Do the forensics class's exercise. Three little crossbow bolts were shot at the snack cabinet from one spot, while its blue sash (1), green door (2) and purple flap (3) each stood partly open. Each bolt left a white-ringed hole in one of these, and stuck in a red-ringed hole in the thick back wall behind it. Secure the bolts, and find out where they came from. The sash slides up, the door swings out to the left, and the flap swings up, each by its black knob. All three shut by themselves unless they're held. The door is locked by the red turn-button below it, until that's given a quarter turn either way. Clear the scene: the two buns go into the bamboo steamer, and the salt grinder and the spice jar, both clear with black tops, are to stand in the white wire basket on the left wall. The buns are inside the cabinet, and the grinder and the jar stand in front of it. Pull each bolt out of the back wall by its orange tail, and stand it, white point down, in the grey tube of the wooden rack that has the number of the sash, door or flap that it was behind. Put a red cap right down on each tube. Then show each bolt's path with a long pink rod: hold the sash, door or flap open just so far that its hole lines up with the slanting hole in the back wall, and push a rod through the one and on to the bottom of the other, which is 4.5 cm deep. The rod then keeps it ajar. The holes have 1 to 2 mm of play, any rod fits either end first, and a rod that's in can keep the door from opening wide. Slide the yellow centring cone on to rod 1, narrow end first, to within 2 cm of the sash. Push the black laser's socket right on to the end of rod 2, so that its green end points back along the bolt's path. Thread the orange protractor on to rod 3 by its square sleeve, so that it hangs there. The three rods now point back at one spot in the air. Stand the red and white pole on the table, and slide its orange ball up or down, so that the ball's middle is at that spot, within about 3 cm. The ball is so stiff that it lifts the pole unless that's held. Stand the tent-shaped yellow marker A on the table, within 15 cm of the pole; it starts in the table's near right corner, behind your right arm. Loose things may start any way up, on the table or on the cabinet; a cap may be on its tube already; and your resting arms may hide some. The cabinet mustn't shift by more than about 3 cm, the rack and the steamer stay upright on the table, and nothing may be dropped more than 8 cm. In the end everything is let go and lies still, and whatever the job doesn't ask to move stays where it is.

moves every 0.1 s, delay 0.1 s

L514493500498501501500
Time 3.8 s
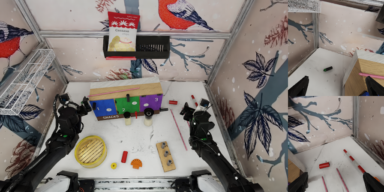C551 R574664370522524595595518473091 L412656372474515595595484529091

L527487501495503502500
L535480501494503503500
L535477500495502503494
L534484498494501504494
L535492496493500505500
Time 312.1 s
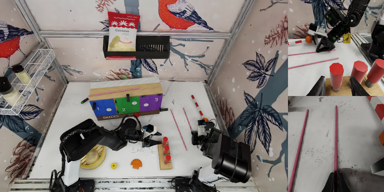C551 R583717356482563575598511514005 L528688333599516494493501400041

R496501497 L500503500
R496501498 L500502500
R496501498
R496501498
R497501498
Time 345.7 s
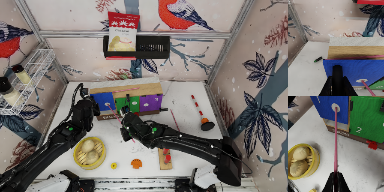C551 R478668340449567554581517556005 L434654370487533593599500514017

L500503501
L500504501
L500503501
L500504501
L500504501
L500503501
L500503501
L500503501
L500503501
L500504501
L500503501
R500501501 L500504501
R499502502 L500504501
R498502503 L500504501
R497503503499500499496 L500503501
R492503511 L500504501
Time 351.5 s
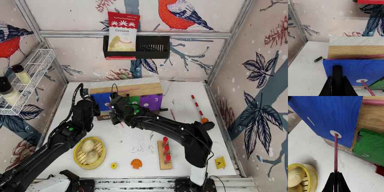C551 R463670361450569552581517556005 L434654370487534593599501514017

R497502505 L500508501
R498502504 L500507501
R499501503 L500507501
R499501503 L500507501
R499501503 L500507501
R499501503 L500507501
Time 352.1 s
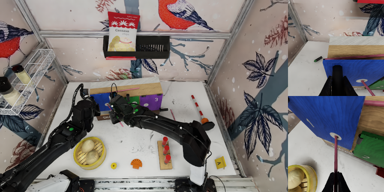C551 R463671362450569552581517556005 L434654370487534593599501514017

R499501502 L500507501
L500507501
L500507501
L500507501
L500507501
L500507501
R500500502 L500507501
R500498504501502500497 L500507501
R498499507 L500506501
R496499509 L500506501
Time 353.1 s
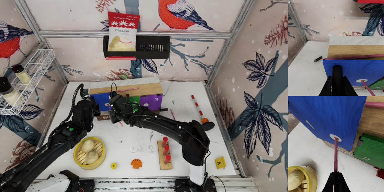C551 R462671363450569552581517556005 L434654370487534593599501514017

R495499510 L500506501
R495499511 L500506501
R497498507 L500506501
R498498507 L500506501
R498498506 L500506501
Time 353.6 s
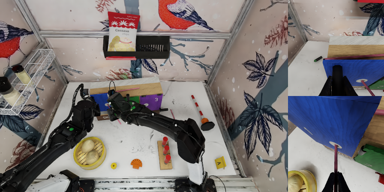C551 R459672366450569552581518555005 L434655370487534593599501514017

R498498507 L500506501
R497498507 L500506501
R497498507 L500506501
R498498506 L500505501
R499498505 L500505501
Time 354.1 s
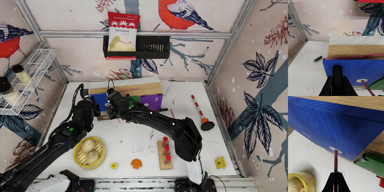C551 R458672368450569552581517555005 L434655370487534593599501514017

R499498505 L500505501
R499499505 L500505501
R499499505 L500505501
R499499505 L500505501
R499499505 L500505501
R499499505 L500505501
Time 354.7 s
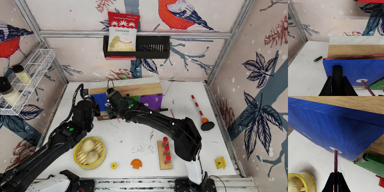C551 R458672368450570552582517555005 L434655370487534593599501514017

R499499505 L500505501
R499499505 L500505501
R499499505 L500505501
R499498505 L500505501
R499498505 L500505501
R499498505 L500505501
R499498504 L500506501
R500498503 L500507501
R500498503 L500508501
R500498503 L500508501
R500498503502501501523 L500509501500500500526
R500498503502501501523 L500508501500500500526
R500498503502500501516 L500510500499500500521
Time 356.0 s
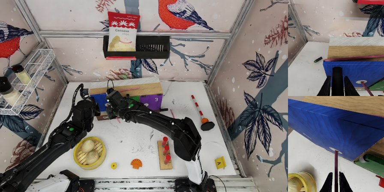C551 R458672369450570552582517555018 L434653371487531594599500514031

R501496499 L499522497493500501500
R501497496 L499528495490501501500
R502498496 L499529495490501502500
R502497496 L499527494490501501500
R502494497 L500523495492501501500
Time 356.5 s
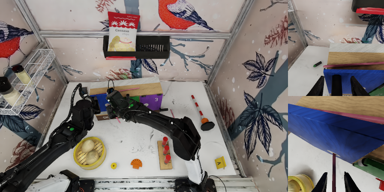C551 R458673370450569553582517555027 L434652372486528595599499515041

R504480497 L500515496494501500500
R508467497 L500508498497501500500
R512462488500499500500 L501500484498500500500
R514458480500498501500 L502493471498500501500
R517464473499497500500 L501487461
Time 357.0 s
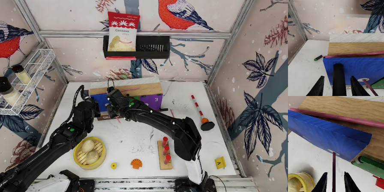C551 R459669369451570552582516555027 L434657369487535593599501513041

R518476465498496499506 L490489459497498504500
R518490457497494497506 L478499462493496507500
R519501451496493495500 L471508464489495511500
R518503451496492495505 L466512476487496512500
R517502452497492495505 L462511488487497512500
